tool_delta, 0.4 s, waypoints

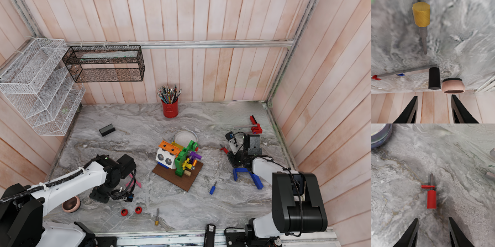R 213 808 477, -22 76 62, 87 -13 47, 37. L -348 786 290, -51 86 9, -19 -1 -98, 43. Camera 858, 0 77 63, 100 1 0

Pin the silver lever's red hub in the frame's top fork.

R505501523501503501499 L500496523503501501499
